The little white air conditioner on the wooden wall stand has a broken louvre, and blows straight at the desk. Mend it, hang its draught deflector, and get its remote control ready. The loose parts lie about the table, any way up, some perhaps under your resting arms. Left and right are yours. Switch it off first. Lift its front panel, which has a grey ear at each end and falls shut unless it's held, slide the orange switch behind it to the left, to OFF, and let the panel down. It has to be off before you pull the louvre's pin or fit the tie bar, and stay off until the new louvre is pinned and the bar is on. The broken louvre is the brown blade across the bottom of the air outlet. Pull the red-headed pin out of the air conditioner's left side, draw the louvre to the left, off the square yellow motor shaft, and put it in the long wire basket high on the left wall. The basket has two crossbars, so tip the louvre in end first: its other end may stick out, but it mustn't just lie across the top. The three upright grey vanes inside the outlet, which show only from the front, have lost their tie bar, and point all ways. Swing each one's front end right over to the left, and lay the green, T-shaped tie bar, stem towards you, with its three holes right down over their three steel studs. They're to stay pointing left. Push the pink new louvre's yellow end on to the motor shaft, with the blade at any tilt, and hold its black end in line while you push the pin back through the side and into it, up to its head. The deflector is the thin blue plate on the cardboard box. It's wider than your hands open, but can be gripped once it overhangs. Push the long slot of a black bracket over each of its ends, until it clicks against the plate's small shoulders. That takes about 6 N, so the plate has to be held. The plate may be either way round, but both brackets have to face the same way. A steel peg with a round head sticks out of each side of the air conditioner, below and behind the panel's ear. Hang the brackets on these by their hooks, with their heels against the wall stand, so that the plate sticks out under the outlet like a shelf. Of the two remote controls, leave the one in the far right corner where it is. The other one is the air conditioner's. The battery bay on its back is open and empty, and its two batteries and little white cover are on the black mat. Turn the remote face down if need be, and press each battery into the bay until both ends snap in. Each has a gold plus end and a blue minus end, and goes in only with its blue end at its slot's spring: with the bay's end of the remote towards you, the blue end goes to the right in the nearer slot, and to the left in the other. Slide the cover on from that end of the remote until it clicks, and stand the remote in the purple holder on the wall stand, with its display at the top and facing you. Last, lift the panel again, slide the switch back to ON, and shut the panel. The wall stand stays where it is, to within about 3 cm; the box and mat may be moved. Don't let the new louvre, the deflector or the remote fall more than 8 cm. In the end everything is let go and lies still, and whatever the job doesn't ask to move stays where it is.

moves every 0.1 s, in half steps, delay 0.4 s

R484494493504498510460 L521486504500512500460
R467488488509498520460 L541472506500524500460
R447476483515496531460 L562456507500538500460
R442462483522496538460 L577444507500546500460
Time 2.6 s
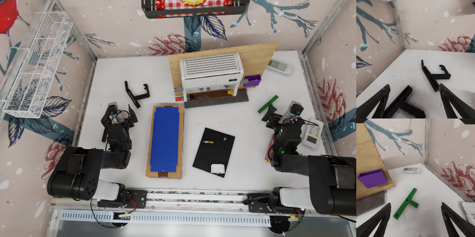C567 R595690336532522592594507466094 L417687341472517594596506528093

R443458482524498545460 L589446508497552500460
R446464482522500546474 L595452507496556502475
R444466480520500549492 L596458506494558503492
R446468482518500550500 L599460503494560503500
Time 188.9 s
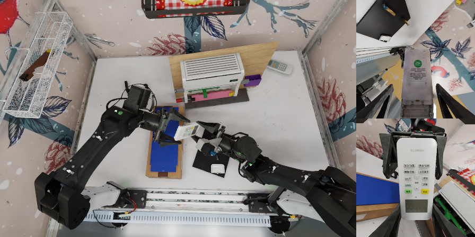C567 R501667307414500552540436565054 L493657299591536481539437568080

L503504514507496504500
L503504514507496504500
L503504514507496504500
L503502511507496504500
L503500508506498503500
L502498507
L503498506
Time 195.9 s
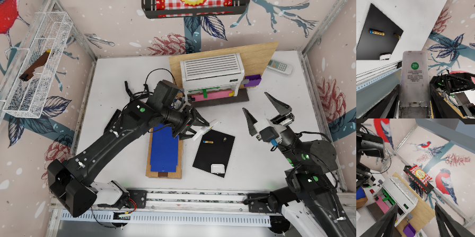C567 R546622312447478582569433527069 L510659302581558487558426534054

R567552522458516504500 L548514537547504512490
R559558525459512505500 L545512537543504510490
R553570531458508510500 L545514537544504509490
R549580533458506512500 L545514540544504509490
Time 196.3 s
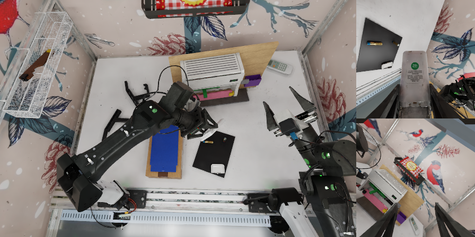C567 R560619313461485591573434520069 L517662303576565492565426519054

R547580531462506514500 L545512537544506509490
R543584524468506511500 L550512537547506509490
R537588519475506509500 L550514537547508509490
R532592516478504506500 L548514537547506509490
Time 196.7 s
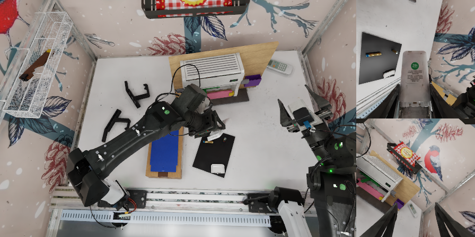C567 R571625317471499596576439522069 L523666304571570499570429503054

R520592505486508500500 L555518541550508511490
R510574496498510493500 L561522544554510513490
R500546486510510487500 L570528545558512511490
R498522484517512485500 L570532545560512513490
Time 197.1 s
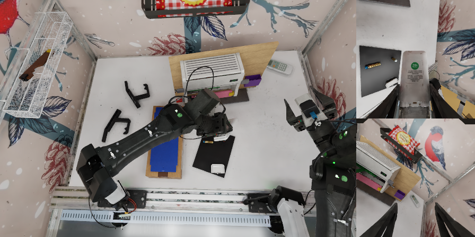C567 R579635320477508597580444524069 L530670305566575505575435487054

R497502489517510488500 L570536545561512514490
R501506493511510491500 L572532549563512513490
R504512496507510493500 L573532550565512512490
R503514494506508494500 L573534550565510512490
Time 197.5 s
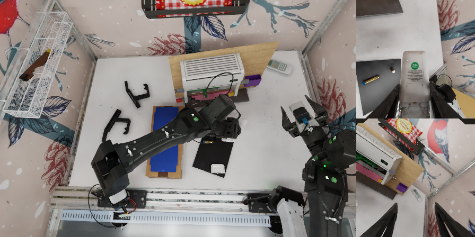C567 R579642318481506598578440519069 L539677307561578513577446467054

R504518498501506496500 L575536552564510511490
R506522503 L573538550564510511490
R506524506494504500500 L555518547550504506490
R503526506494504500500 L551518545550502506490
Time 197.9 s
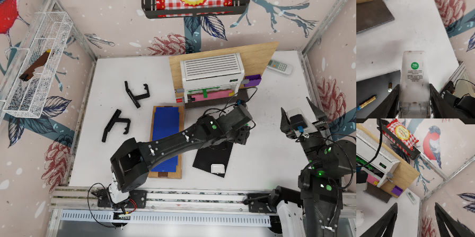C567 R578640316484498599576436512069 L549686309555579525577463448054

R503526506494502500500 L555518547551502504490
R503526506494502500500 L555526544550502503490
R503526506493502502500 L548538537542500502490
R503528506493502502500 L528522532533496501490
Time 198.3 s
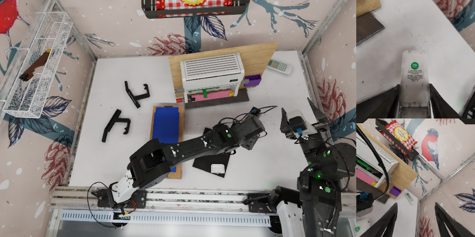C567 R579639315485497599575435509069 L558696311551578536574481435054

R503528506493502502500 L516510532525494497490
R503528506493502502500 L511500532521492492490
R503528506493502502500 L509504528518492492490
R503528506493502502500 L503512525515492495490
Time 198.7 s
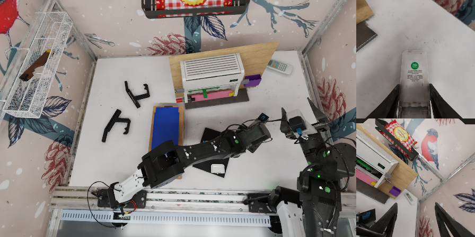C567 R578639315485497599575434509069 L564706312549575544570495429054

R503528506493502502500 L498526523513490498490
R502524504494502500500 L495532520511490500490
R502514504 L495528520511490500490
R501508501 L495526520511490500490
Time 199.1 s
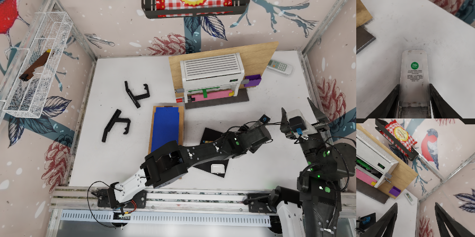C567 R579639315485497599575434509069 L566705313552572546570496428054

R501506501 L496522518511490497490
R501504501 L496518518511492497490
R501500501 L496510518511490497490
R501496501 L498500520510490496490
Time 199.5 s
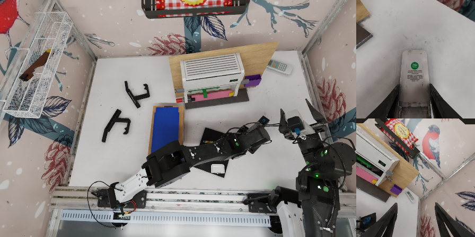C567 R579642316486499599575435510069 L565709314551573546570497428054

R501496501 L498498520510490496490
R501496501 L499498518510490496490
R501496501 L498498520510490496490
R501496501 L498498520510490496490
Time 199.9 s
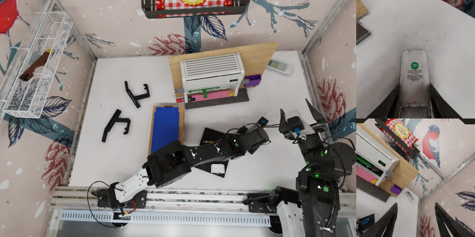C567 R579642316486499599575435510069 L565710314551572547570497428054

R501496501 L498498520510490496490
R501496501 L498498520510490496490
R500494500 L498498520510490496490
R500492500 L498500517508490497490
R500492500 L497502511507492498490
R501492499 L497504509504496498490
R499490499 L499506504
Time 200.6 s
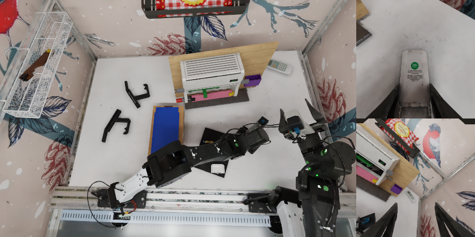C567 R579642316486500599575435511069 L566710314551571548571497429054

R499490499 L499508501
R499490499 L499504501
R501490499 L497506503
R501490499 L497506503
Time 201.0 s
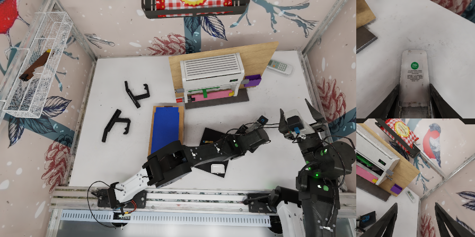C567 R579642316486500599575435511069 L565710316551569551572498431054

R500492500 L497506500
R497494500 L496506502
R499496499 L496506502
R500496500 L499504501
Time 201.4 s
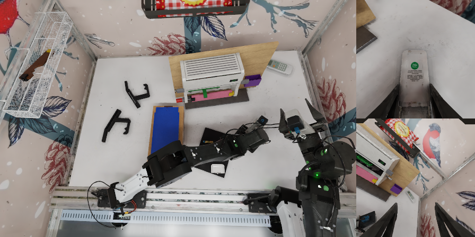C567 R579642316486500599575435510069 L566710316551569551572498431054

R500494500 L499504501
R499496499
R500494500
R500496500
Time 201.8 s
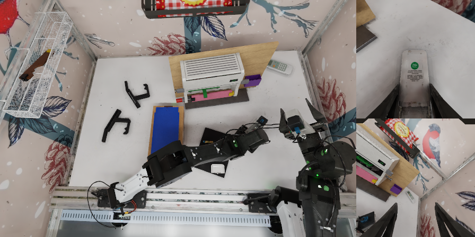C567 R579642316486500599575435510069 L565710316551569552572498431054

R500496500 L499504501
R500494500
R501494499
R501494499
R499494499
R497494500
R499494499
R500494500
R499494499 L500498500500498500518
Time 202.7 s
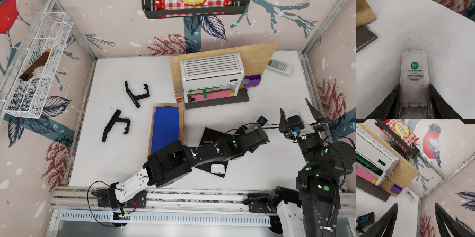C567 R579642316486500599575435511069 L565710316551569552572499431054

R499494499 L500500500500498500518
R500494500 L500500500500500500516
R500494500
R500494500
R499494499 L498502496
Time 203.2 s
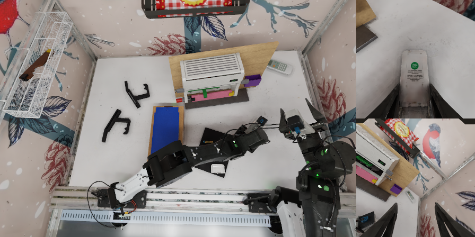C567 R579642316486500599575435511069 L565710316551568553573499431070

R501494499 L497502497
R501496499 L497504497
R499496499 L497504497
R496496499 L497504497
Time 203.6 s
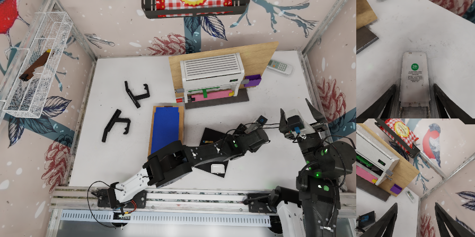C567 R579642316486500599575435510069 L565710316551568553573499432070

R499496499 L497504497
R500496500 L497504497
R499496499 L497504497
R499496499 L497504497
R500496500 L498502496
R500496500 L498502496
R500496500
R499496499
R499496499
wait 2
R496508499491494497465 L486478486
R490518499481490493465 L472454474497500503500
R483532498471482489480 L459428464496500502500
R477548495464478488500 L455398460494502497500
R480548495470480491500 L470400474497500492500
R476552491470478494500 L463402484497502489500
R476552488470478494500 L449414487496502490500
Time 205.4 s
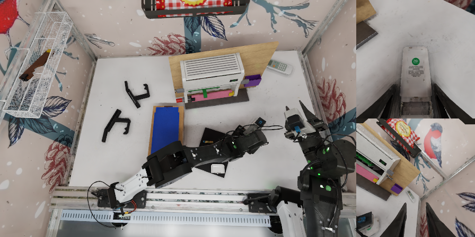C567 R578641316483505599573433516035 L561711313548571551572501431070

R476548488470476494500 L435424488494502492500
R474548487470474497500 L433416486494504489500
R474552484470474497500 L430412492495504487500
R471552481470472499500 L425414492494502489500
